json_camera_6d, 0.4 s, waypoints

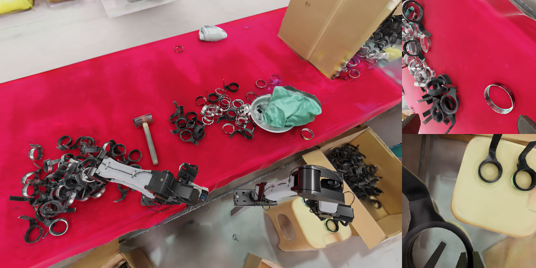R 585 364 956, 38 24 89, 51 75 -42, 7. L -40 185 835, 40 -14 91, -37 88 30, 91. Camera 978, 0 -48 -88
{"right": {"position": [0.585, 0.364, 0.956], "rotation": [0.771, -0.616, -0.162, 0.511, 0.751, -0.419], "gripper": 0.007}, "left": {"position": [-0.040, 0.185, 0.835], "rotation": [0.836, 0.458, -0.303, -0.374, 0.878, 0.298], "gripper": 0.091}}

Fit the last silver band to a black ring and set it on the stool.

{"right": {"position": [0.664, 0.472, 0.985], "rotation": [0.879, -0.346, -0.327, 0.156, 0.858, -0.489], "gripper": 0.000}, "left": {"position": [-0.040, 0.185, 0.835], "rotation": [0.836, 0.458, -0.302, -0.374, 0.878, 0.298], "gripper": 0.092}}
